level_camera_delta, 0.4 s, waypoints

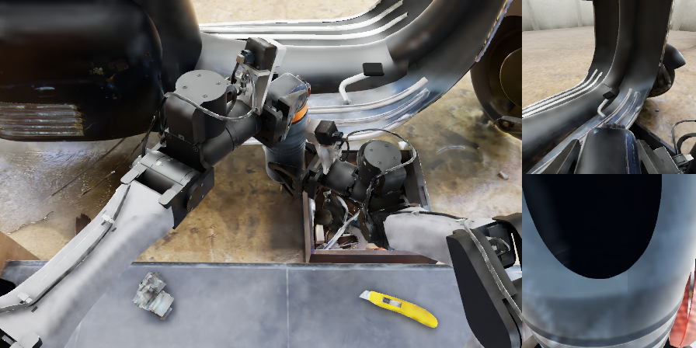R 35 615 436, -85 5 52, 52 2 85, 76. L 30 446 434, 65 15 74, 75 1 -66, 53. Camera 807, -1 85 53, 100 2 0

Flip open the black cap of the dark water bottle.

R500500500500500500458 L496495503472501470489
